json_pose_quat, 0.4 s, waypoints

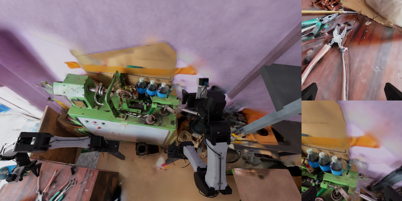R 230 -241 515, 92 16 -36, 17 -98 0, 94. L -225 706 79, -73 -23 -65, -31 95 2, 94. Camera -149 -46 1033, 51 2 -86, 8 -100 2
{"right": {"position": [0.230, -0.241, 0.515], "rotation": [0.049, -0.821, -0.073, -0.564], "gripper": 0.094}, "left": {"position": [-0.225, 0.706, 0.079], "rotation": [0.416, 0.146, -0.896, 0.059], "gripper": 0.094}}

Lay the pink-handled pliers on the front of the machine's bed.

{"right": {"rotation": [0.048, -0.822, -0.072, -0.563]}, "left": {"position": [-0.221, 0.698, 0.071], "rotation": [0.399, 0.151, -0.901, 0.074], "gripper": 0.095}}
